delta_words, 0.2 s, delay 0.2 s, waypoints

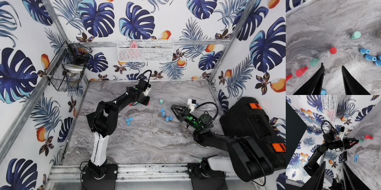R 170 651 429, -78 -12 62, 6 97 25, 40. L 2 781 580, 25 88 41, 86 -1 -50, 45. Camera 881, -1 77 63, 100 2 0

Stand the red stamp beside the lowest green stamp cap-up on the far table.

R up 1 tipaway 0 close 1 L left 11 up 24 near 18 tipaway 2 tipright 1 open 1
